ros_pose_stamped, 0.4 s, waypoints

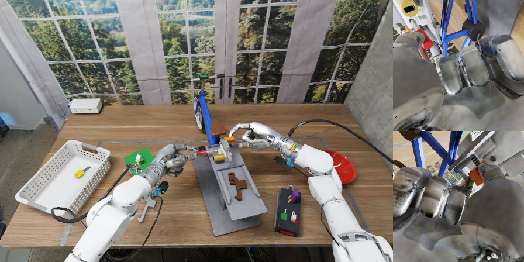R 614 -56 218, -23 93 -30, -97 -25 -4, 12, tips -33 -155 235, -33 -176 236, -11 -149 138, 9 -149 135, 27 -154 126. L 558 56 211, 21 -96 -17, 80 26 -53, 11, tips -49 157 229, -49 177 230, -27 152 133, -6 155 129, 17 164 122. Camera 30 38 850, 70 4 -71, 5 -100 0
right_pose: {position: {x: 0.6137, y: -0.0555, z: 0.2176}, orientation: {x: -0.645, y: 0.485, z: 0.458, w: 0.374}}
right_gripper: {position: 0.0121}
right_thumb: {thumb_x: -0.0329, thumb_y: -0.1547, thumb_z: 0.2346}
right_index: {index_x: -0.0331, index_y: -0.1764, index_z: 0.2363}
right_middle: {middle_x: -0.0110, middle_y: -0.1489, middle_z: 0.1384}
right_ring: {ring_x: 0.0086, ring_y: -0.1495, ring_z: 0.1350}
right_little: {little_x: 0.0274, little_y: -0.1542, little_z: 0.1259}
left_pose: {position: {x: 0.5576, y: 0.0562, z: 0.2114}, orientation: {x: 0.293, y: 0.705, z: -0.531, w: 0.368}}
left_gripper: {position: 0.0106}
left_thumb: {thumb_x: -0.0487, thumb_y: 0.1572, thumb_z: 0.2291}
left_index: {index_x: -0.0487, index_y: 0.1765, index_z: 0.2300}
left_middle: {middle_x: -0.0266, middle_y: 0.1520, middle_z: 0.1333}
left_ring: {ring_x: -0.0058, ring_y: 0.1555, ring_z: 0.1290}
left_little: {little_x: 0.0168, little_y: 0.1638, little_z: 0.1220}

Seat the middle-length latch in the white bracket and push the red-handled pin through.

right_pose: {position: {x: 0.6140, y: -0.0547, z: 0.2162}, orientation: {x: -0.644, y: 0.486, z: 0.458, w: 0.373}}
right_gripper: {position: 0.0000}
right_thumb: {thumb_x: -0.0330, thumb_y: -0.1545, thumb_z: 0.2347}
right_index: {index_x: -0.0330, index_y: -0.1763, index_z: 0.2362}
left_pose: {position: {x: 0.5597, y: 0.0546, z: 0.2129}, orientation: {x: 0.283, y: 0.713, z: -0.521, w: 0.376}}
left_gripper: {position: 0.0000}
